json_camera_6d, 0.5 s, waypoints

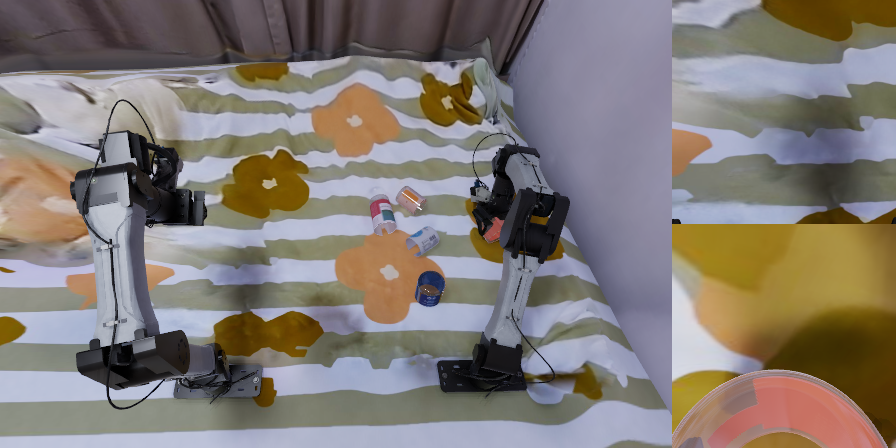R 461 14 1040, 7 75 66, 94 -27 21, 69. L -322 -23 735, 0 12 99, 100 -1 0, 92. Camera 899, 0 -55 -83
{"right": {"position": [0.461, 0.014, 1.040], "rotation": [-0.330, -0.605, 0.725, 0.941, -0.267, 0.206], "gripper": 0.069}, "left": {"position": [-0.322, -0.023, 0.735], "rotation": [-0.008, -0.993, 0.118, 1.000, -0.008, -0.002], "gripper": 0.092}}

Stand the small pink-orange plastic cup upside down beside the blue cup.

{"right": {"position": [0.435, 0.006, 0.966], "rotation": [-0.435, -0.778, 0.454, 0.889, -0.291, 0.353], "gripper": 0.065}, "left": {"position": [-0.322, -0.023, 0.735], "rotation": [-0.008, -0.993, 0.117, 1.000, -0.008, -0.001], "gripper": 0.092}}
